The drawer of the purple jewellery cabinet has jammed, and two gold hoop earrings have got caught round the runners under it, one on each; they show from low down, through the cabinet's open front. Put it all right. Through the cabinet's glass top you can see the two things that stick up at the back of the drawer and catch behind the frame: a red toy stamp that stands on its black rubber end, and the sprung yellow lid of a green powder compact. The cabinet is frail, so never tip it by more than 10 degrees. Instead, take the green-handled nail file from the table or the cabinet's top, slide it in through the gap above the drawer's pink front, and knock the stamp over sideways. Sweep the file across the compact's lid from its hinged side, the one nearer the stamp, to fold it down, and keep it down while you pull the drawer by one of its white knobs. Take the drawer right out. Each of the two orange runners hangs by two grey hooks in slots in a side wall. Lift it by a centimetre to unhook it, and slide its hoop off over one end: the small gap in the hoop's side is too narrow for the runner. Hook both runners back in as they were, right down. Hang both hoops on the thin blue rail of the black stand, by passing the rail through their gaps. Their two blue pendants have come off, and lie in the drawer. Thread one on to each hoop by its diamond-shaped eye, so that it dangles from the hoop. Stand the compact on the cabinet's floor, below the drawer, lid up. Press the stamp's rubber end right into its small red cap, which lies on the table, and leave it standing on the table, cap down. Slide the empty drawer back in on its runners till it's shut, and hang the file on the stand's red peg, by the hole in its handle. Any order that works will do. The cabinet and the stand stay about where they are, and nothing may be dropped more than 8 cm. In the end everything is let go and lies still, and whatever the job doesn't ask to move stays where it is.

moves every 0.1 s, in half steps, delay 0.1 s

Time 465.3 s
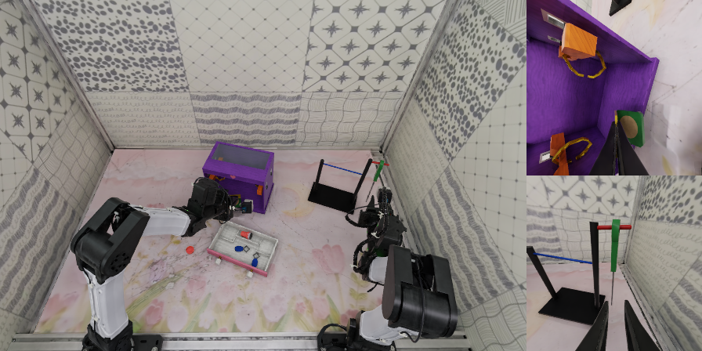C551 R588680376525511596597489477021 L478704392549554568504577436002

L510496502
L510496502
L510496502
L510496502
L510496502
L508498503
L505498502
L504498500
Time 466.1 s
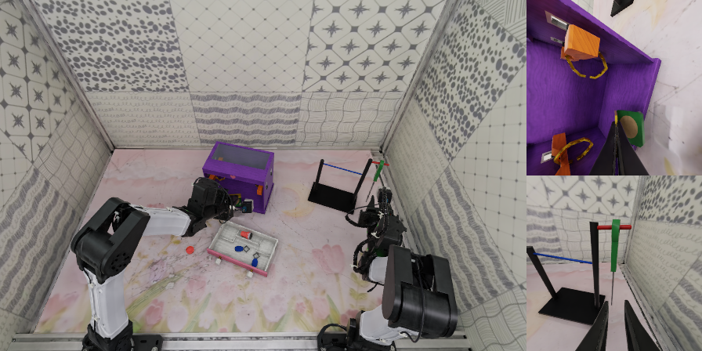C551 R588680376525511596597489477021 L478703392550553568504577437002

L504498500
L503498501
L506502512
L510506524
L515508533
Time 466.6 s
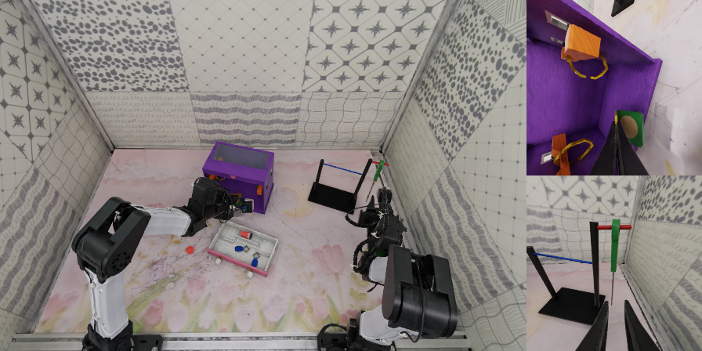C551 R588680376525511596597489477021 L479703393550553569505578437002

L514510531
L506510521
L501514515
L498520510
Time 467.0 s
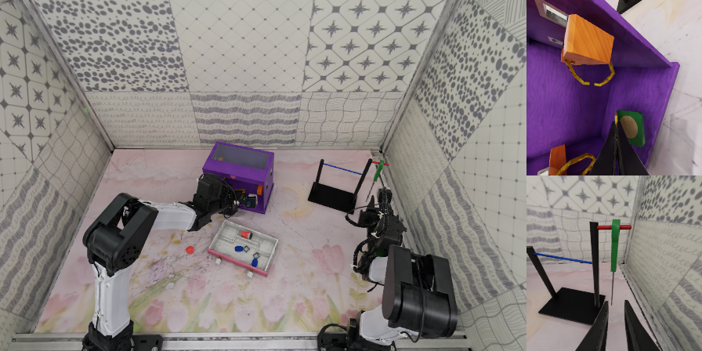C551 R588680376525511596597489477021 L482704398551551569505578438002

L500524509
L499524507
L499516507
L499512507
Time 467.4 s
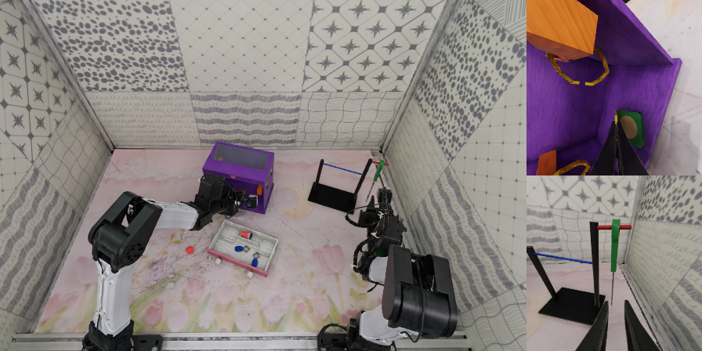C551 R588680376525511596597489477021 L482707399551553568505577437002

L499516507
L499516507
L497516504
L496510502
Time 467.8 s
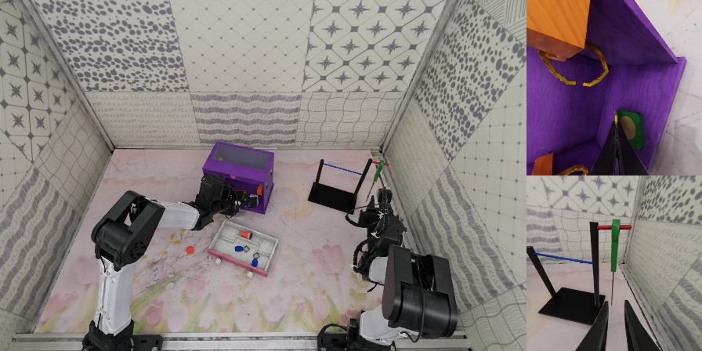C551 R588680376525511596597489477021 L482708400551552569505578437002

L498506501
L497508499
L496508500
L496508500
L496508500
L496508500
L496508500
L496508500
L497508499
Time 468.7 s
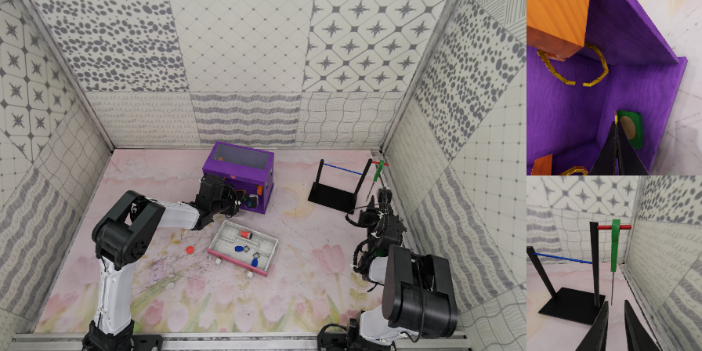C551 R588680376525511596597489477021 L482708400551552568505578437002

L497508499
L499506498
L499506498
L497506499
L497506499
L499506498
L499506498
L499506498
L499506498
L499506498
R500500500500500500527 L499506498498500501524
R500500500500500500527 L499506498498500501524
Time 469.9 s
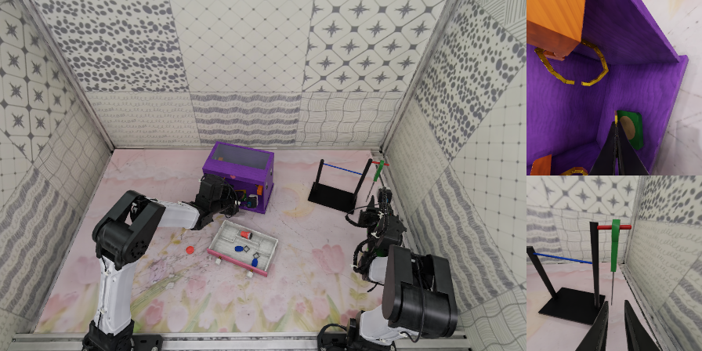C551 R588680376525511596597489477027 L482709400551552568505578437005

R500500500500500500514 L499506498498500501518
L498504496
L499500498
hold
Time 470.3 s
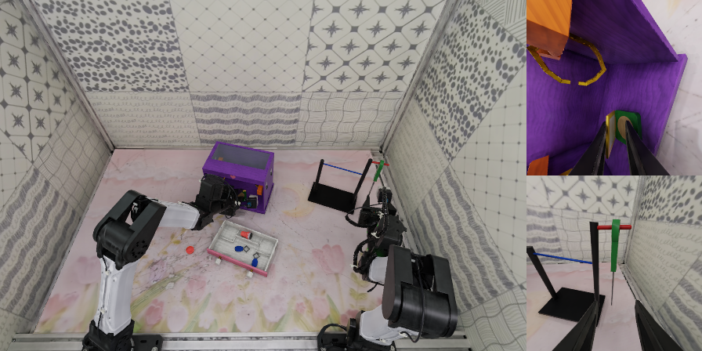C551 R588680376525511596597489477047 L482709400551552568505577437025

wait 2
L500498500
L501496502
R470506493493502504500 L497490499
R442510487486502507500 L496488497502500499500
R444512488486502507500 L495488496
R447522484480508510500 L494484492
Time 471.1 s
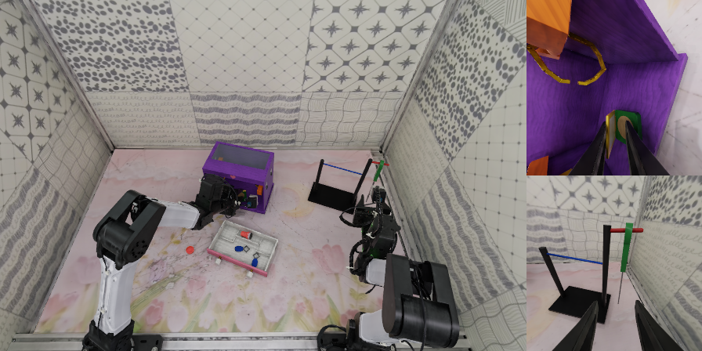C551 R581678375522512597597489479047 L482709401551553568505577437025

R447540480472514512500 L491480487
R430544477467514515500 L486478482
R457532481474514511500 L487474484
R464530482473518509500 L488466486
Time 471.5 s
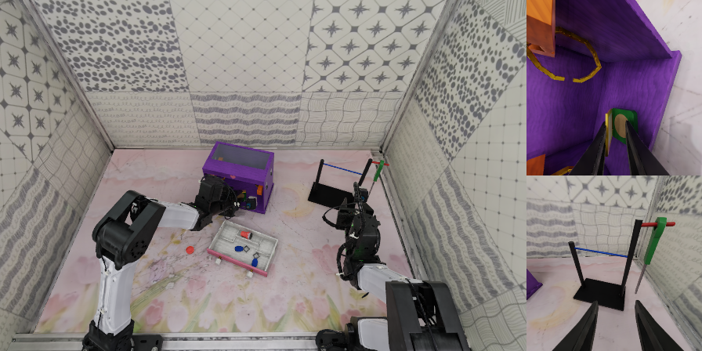C551 R568680373520522596598492481047 L481710399551554567504577436025

R456526484473518509500 L490464485
R433520483472516512500 L488464481
R457512486479516508500 L492466484
R464516482479520508500 L487462480
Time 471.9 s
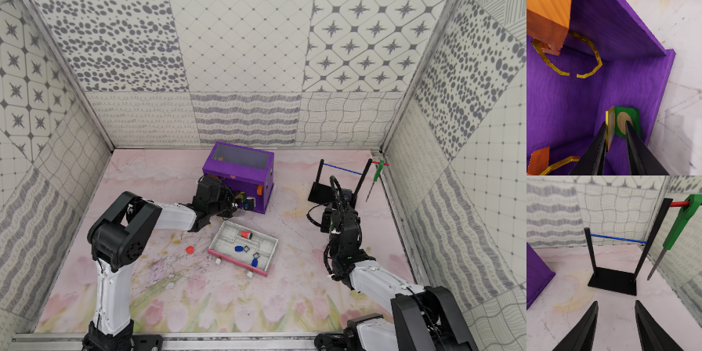C551 R558683371521534592598494480047 L480709398550554568504577436025

R456520480477520507500 L481456471
R434518480473516509500 L475452463
R454516485479516506500 L482456473
R461524481478518505500 L478456466
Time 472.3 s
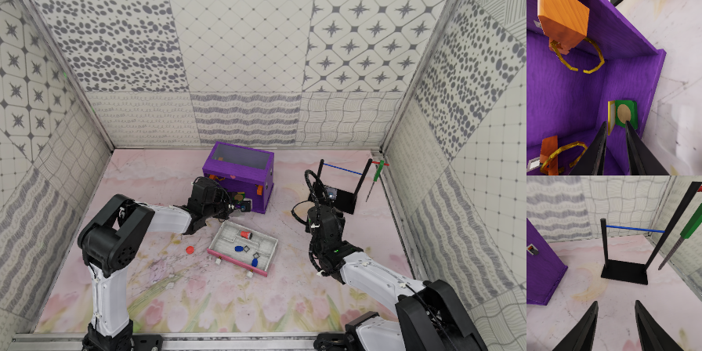C551 R547684369521543588598497478047 L477706395550553568504577436025

R456530475475518504500 L473460455
R434524475472516507500 L464458442
R455516482480514505500 L473458460
R461518480479516504500 L469452457501500493500
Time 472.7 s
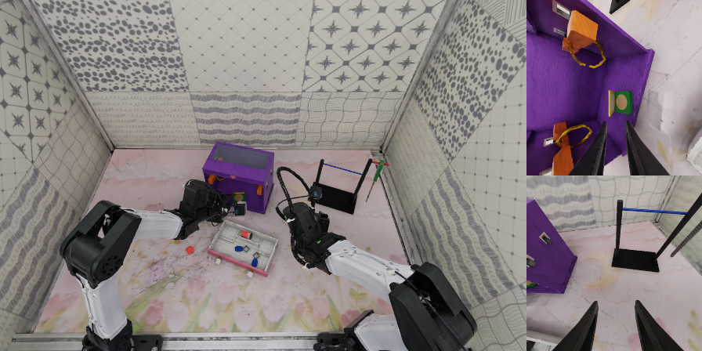C551 R536686367521554582597499476047 L472702389550553568505577436025

R456524475476516501500 L462452447498498492500
R431522474472514503500 L449450430495496489500
R452516480480512501500 L464454447497498490500
R458518474479514502500 L470454459494494483500
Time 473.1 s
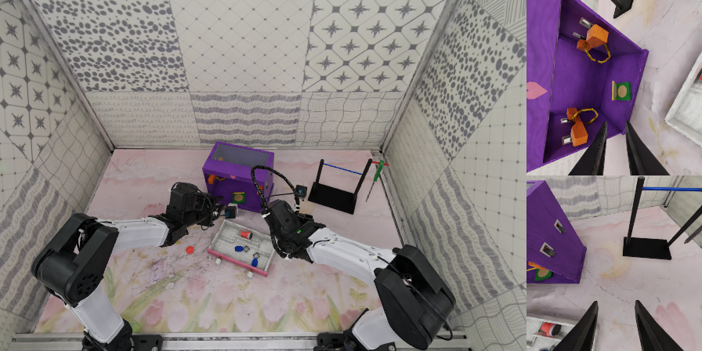C551 R525688365520563575596501473047 L466695382550552569507577437025

R454522472476514501500 L474460466488490477500
R432522472472512503500 L465458462482486473500
R450520476479510502500 L475464468486488478500
R454524472476510501500 L477462467487488475500
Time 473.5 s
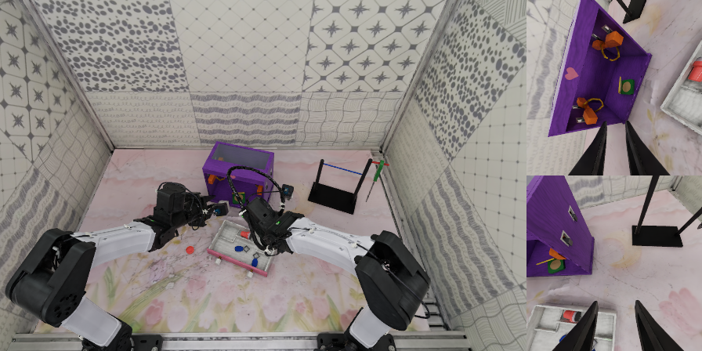C551 R514689363520570569595502470047 L461688379551549571517575436025

R451526469473510500500 L476470461485488474500
R428526469470508502500 L467468456481486471500
R447524471476506501500 L477470467486490476500
R454526467473508500500 L478470466486490476500
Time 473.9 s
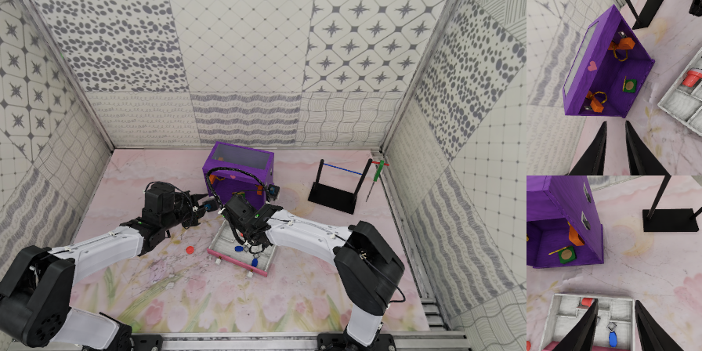C551 R503691361518577561594504467047 L457682376552547572530569434025

R451526465470508499500 L477476460482488473500
R429526466470508502500 L469472453481486471500
R448526468475506499500 L477474463486488476500
R458542470473506496500 L473472455483488471500
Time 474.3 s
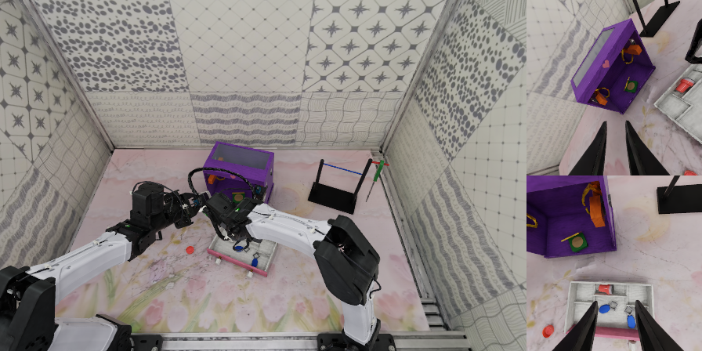C551 R492692359515583553593506464047 L453676372552544573541562433025

R461554477471508497500 L468474447477484464500
R469548484478506496500 L473482451481486471500
R491560491483504493500 L472474445481486467500
R511566499489502492500 L474478439478486462500
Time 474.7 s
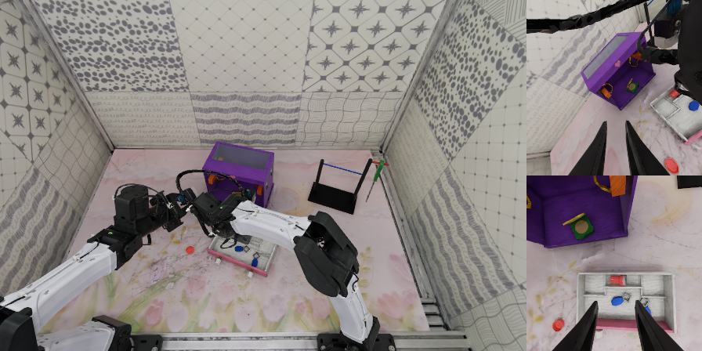C551 R484698358514588545592505461047 L448670367552541575555551434025

R514554502491500491500 L466482428473482455500
R515546499493500490500 L465478426474482453500
R514532497493500490500 L478492444477488464500
R513524495493500490500 L483504448477490467500
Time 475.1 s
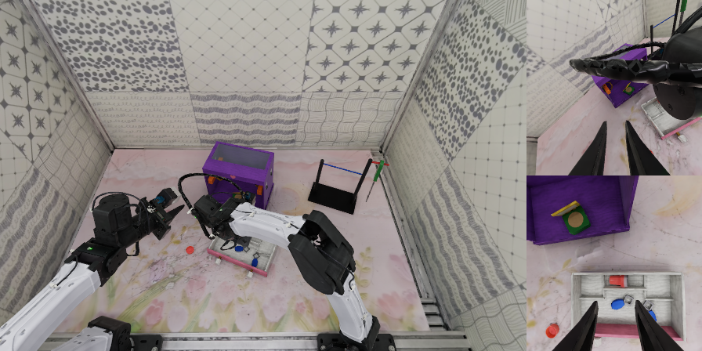C551 R484702359514589543592505461047 L442663359552536577569535437025

R514524493492498488500 L488512450476490470500
R516524492492498488500 L484510447477490469500
R517524494494500488500 L490504458483492475500
R517524494494500488500 L492508466485494479500
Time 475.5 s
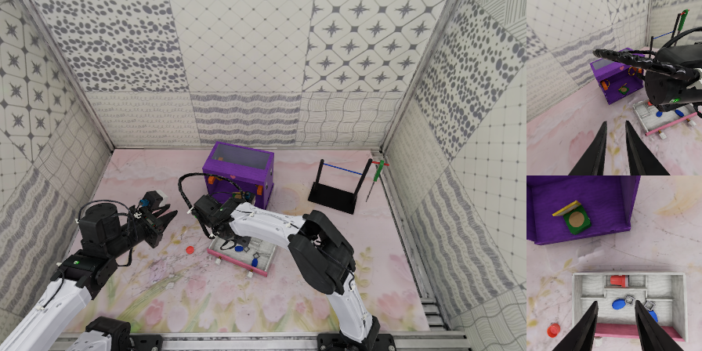C551 R484702359513589543592506461047 L440662353553535577576520439025

R517524494494500488500 L494514470484494481500
R517524494494500488500 L494514470486494482500
R517524494494500488500 L494510470489494483500
R517524494494500488500 L493510472490496485500
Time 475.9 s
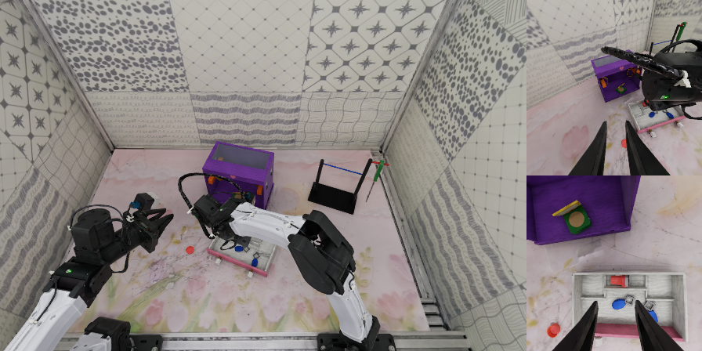C551 R484702359513589543592505461047 L438661349553534578580511441025

R515520495495500489500 L494510474490496485500
R513512495495500491500 L494510476491496487500
R510502497 L499512480492498488500
R506498499 L500514487494500492500
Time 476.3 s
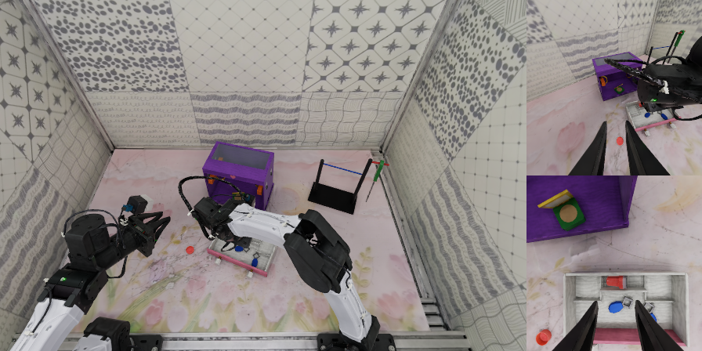C551 R485705358516590541592502461047 L437660347553533578582504443025

R504498500 L500514491495500496500
R504498500 L501514493
R503498501 L503512492
L503512492
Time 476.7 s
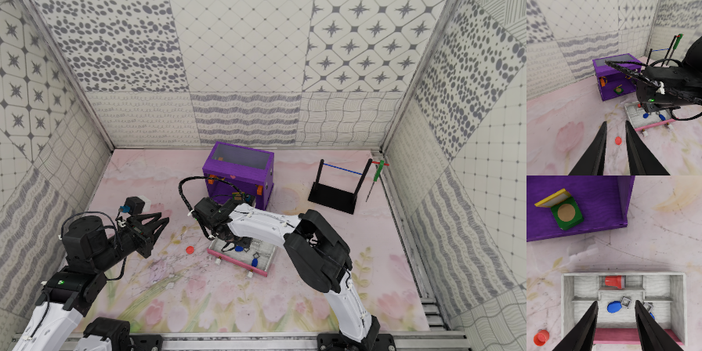C551 R485705358516590541592501461047 L437660346553532578582503443025

R503498501 L503512492
R503498501 L503512492
R503498501 L503512492
L502508495
R501496502 L501502497
R499496503
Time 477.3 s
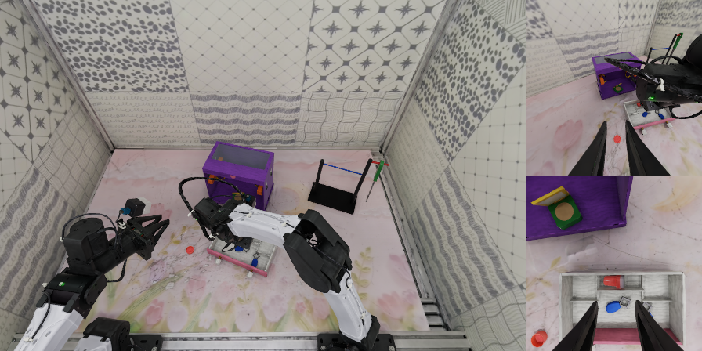C551 R485706358517590540592500461047 L437661345553533578582501443025

R500494504
R498496505
R500512513503502501500
R500524518
R501528520503504501500
R501530520
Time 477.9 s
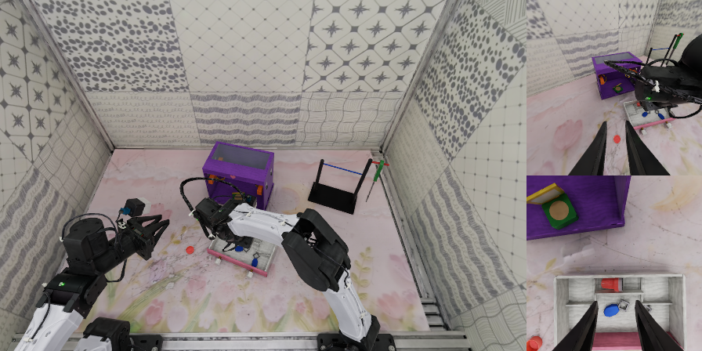C551 R486708359519590539592499460047 L437661345553532578582501443025

R499526516504504503500
R498522514
R501522511
R502518508
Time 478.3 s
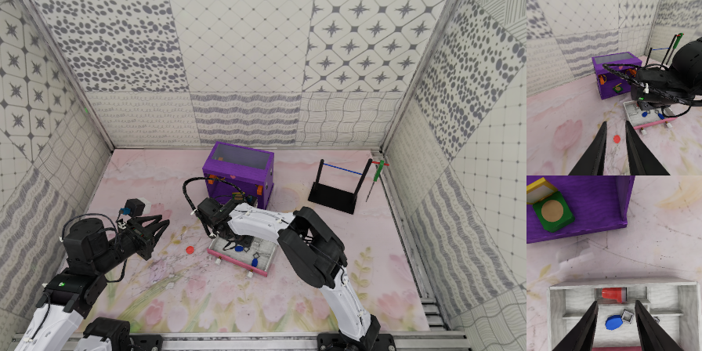C551 R486711361519590540591499458047 L437661345553532578582501443025

R504518507
R504520507
R505522506
R505522506
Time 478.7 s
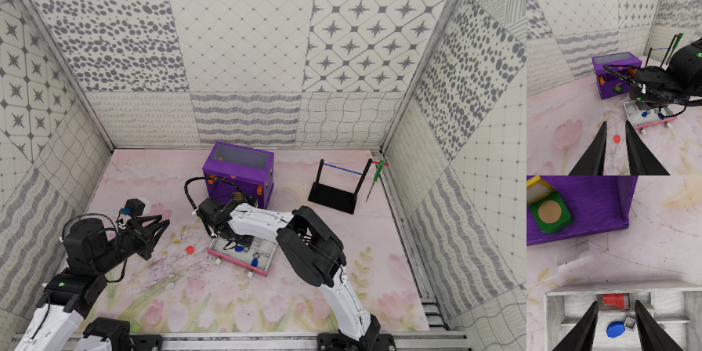C551 R486713362518590540591500458047 L437661345553532578582501443025

R504516503
R501510502
R502508499
R502508499
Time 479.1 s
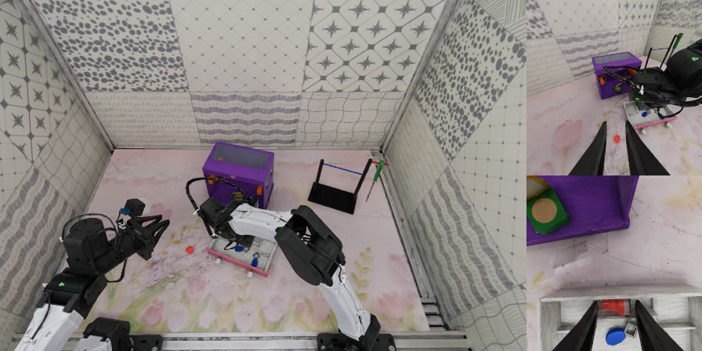C551 R487714363518590540591500458047 L437661345553532578582501443025

R502506499
R504508498
R504508498
R504508498
R504506498
R504506498
R502504499
hold
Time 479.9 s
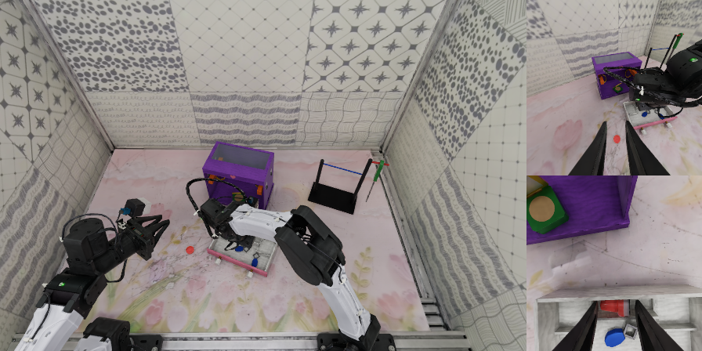C551 R487715363519590540591500458047 L437661345553532578582501443025

hold
hold
hold
hold
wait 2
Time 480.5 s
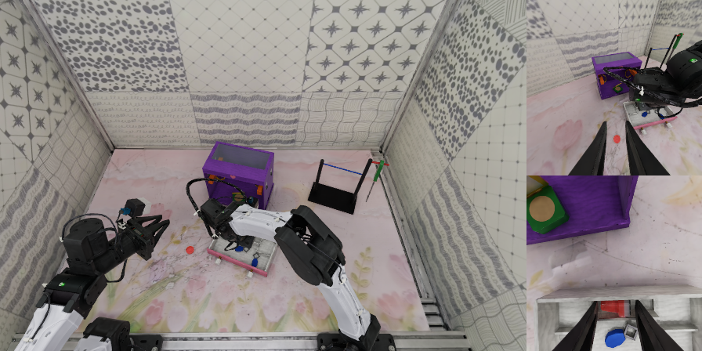C551 R487715363518590540591500458047 L437661345553532578582501443025

hold
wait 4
R500500500500500500495
R500500500500500500495
R500500500500500500490
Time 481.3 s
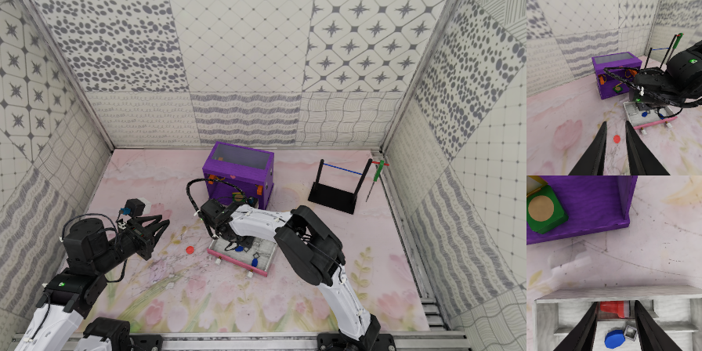C551 R487715363518590540591500458045 L437661345553532578582501443025

R500500500500500500490
R500500500500500500490
R502500499500500500490
R502500499500500500495
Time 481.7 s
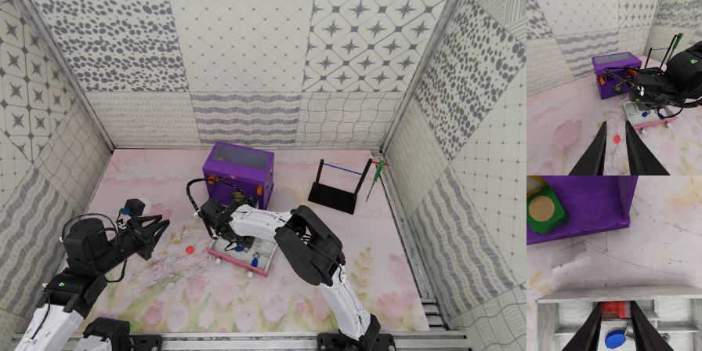C551 R487715363518590540591500458036 L437661345553532578582501443025

R502500499500500500495
R502500499500500500495
R502500499500500500505
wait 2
R502476499 L516492496496508488510
R502452499 L535484494494516474510
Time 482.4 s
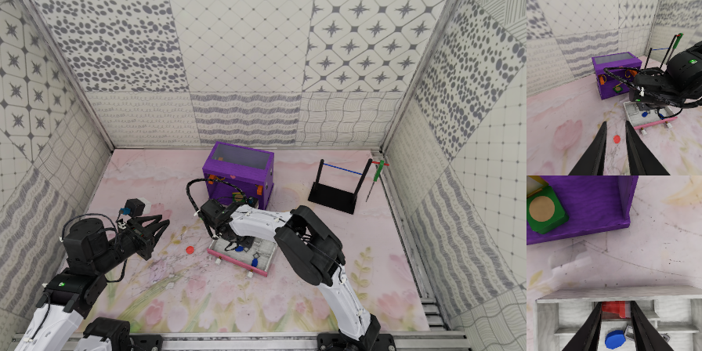C551 R487715363518590541591500458036 L437661345554532578582501443027

R501426497 L552478492491524464506
R497400499501500506500 L562474489488530459500
R491378496505496520500 L562474489488530459500
R487364488509494531500 L557470489491528460500
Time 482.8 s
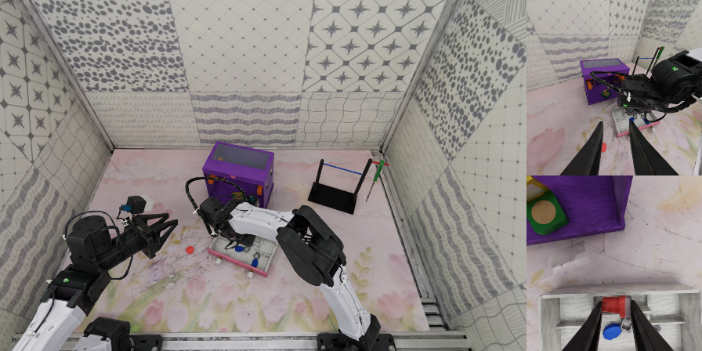C551 R488711362520590539591498458036 L443659344565526571575487435035

R486378487508492534500 L546472490494524465500
R486392478506490538500 L544470489494522465500
R485404474502488539500 L544470489494524465500
R482418478501488538500 L542472490494522470500
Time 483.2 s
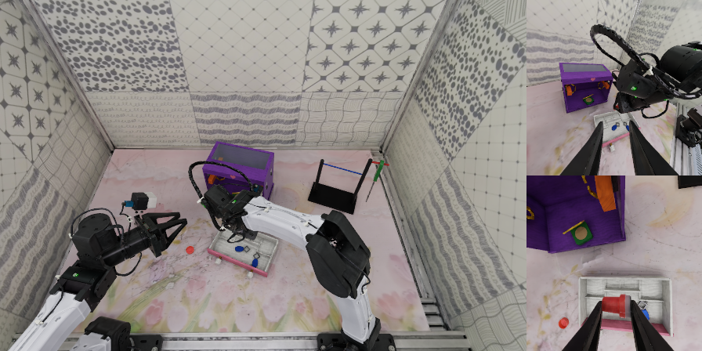C551 R488694360507589544591512461036 L450656343577517562564472428035

R477404480505488545500 L541472493493522468500
R472396480507486548500 L542468490494522467500
R474402480505488545500 L538470492495520469500
R469394480507486548500 L543468492495520469500
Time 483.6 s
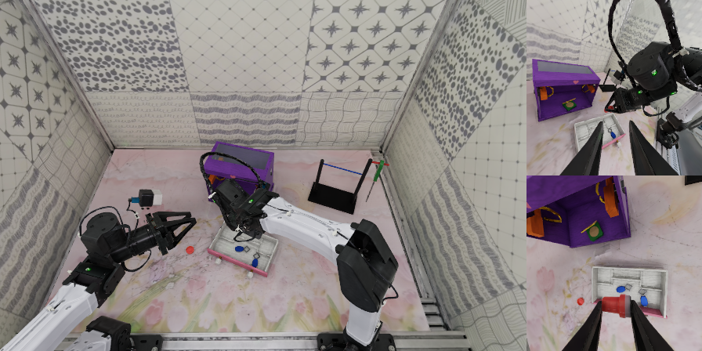C551 R488683356491589546590527465036 L457655343585509552551458425035

R469392478507486548500 L546460494497520468500
R473404478507486544500 L543464496496518471500
R473398478507486546500 L543470505500512478500
R474402480507486546500 L539472511502506486500
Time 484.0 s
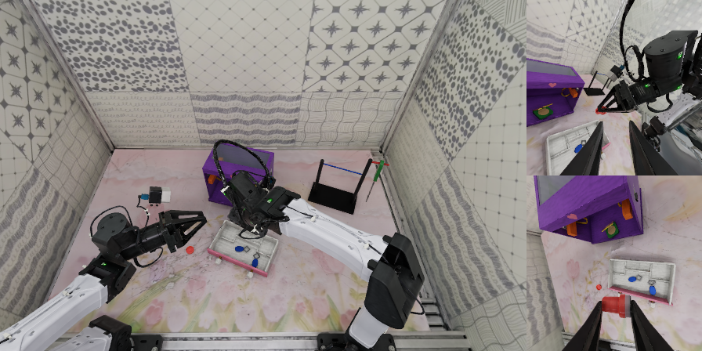C551 R487671353474584547585543470036 L464652342590499543537449422035

R475406481508486543500 L537476515504502489500
R474416484507486537500 L526476520504496494500
R473424487506488535500 L513470520506494495500
R476432488506488530500 L503468519506494495500
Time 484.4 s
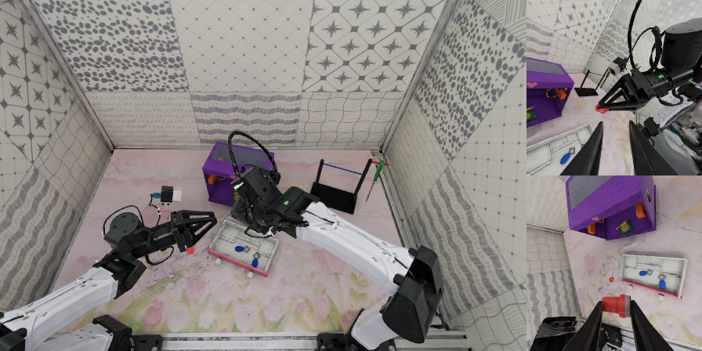C551 R486662351461579548579555474036 L471652342592496539531446422035

R478434489506490529500 L499474516506494495500
R479436490506490526500 L500480513505496497500
R480436492506492526500 L499482512504496498500
R481438494506492526500 L499484512
